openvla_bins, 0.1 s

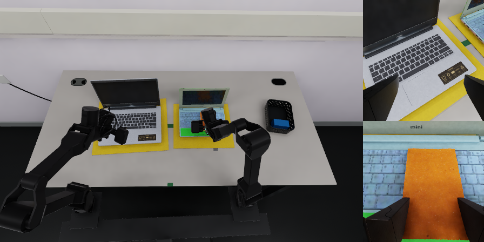R 140 19 1101, -2 -15 99, 100 -2 2, 56. L -285 21 912, 30 -18 94, 90 39 -21, 79. Camera 1000, 2 -50 -86

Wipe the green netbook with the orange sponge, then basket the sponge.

115 128 128 128 128 128 127 128 128 128 128 128 128 255
